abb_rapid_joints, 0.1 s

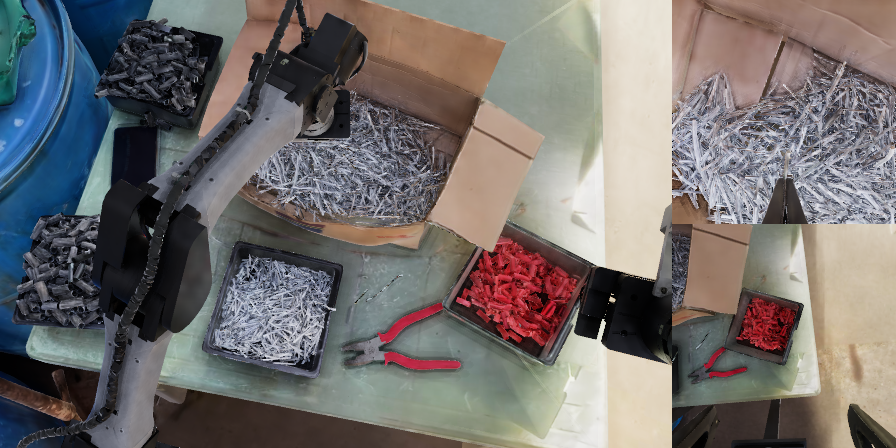R joints -13 77 98 -84 -5 -11, 273 -276 316, 45 -1 -89, -1 -100 0, 93. L joints -16 129 116 -55 -11 -28, 515 114 116, 40 8 -91, 24 -97 2, 3. Camera 51 -32 896, 37 9 -92, 24 -97 0
T_ROB_R: MoveAbsJ [-12.7,77.2,97.6,-84.2,-5.1,-10.8], vmax, fine, tool0;
T_ROB_R: g_MoveTo 93.0;
T_ROB_L: MoveAbsJ [-16.4,129.4,116.1,-55.3,-10.8,-28.2], vmax, fine, tool0;
T_ROB_L: g_MoveTo 2.8;

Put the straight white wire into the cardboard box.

T_ROB_R: g_MoveTo 93.2;
T_ROB_L: MoveAbsJ [-17.1,128.7,112.2,-48.6,-10.4,-22.6], vmax, fine, tool0;
T_ROB_L: g_MoveTo 0.8;
